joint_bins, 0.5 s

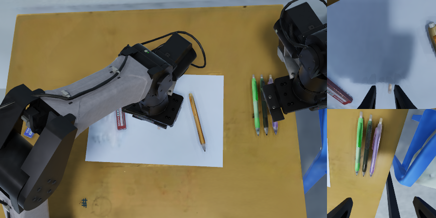R joints 25 96 72 -65 2 12, 270 -184 104, 1 -1 -100, 23 -97 1, 92. L joints -39 113 75 -52 0 -17, 278 92 25, 0 0 -100, -37 -93 0, 28. Camera -6 15 871, 34 7 -94, 1 -100 -7

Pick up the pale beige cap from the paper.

128 128 128 128 128 128 255 128 128 128 128 128 128 78
